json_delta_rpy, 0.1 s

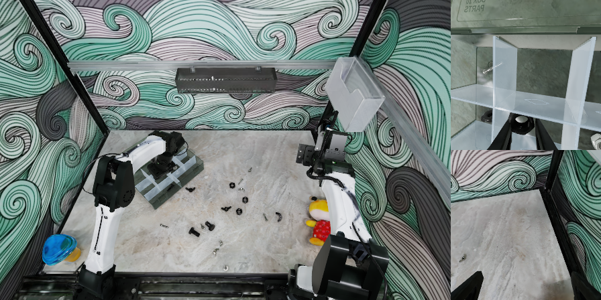R 400 -400 245, 76 -15 -64, -20 -98 0, 92. L 427 224 51, 0 41 -91, 77 -59 -26, 24. Camera -109 -85 866, 64 1 -76, 1 -100 -1

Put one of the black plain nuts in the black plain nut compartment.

{"left": {"position": {"x": -0.8, "y": -0.1, "z": 0.0}, "grip": 0.00}}
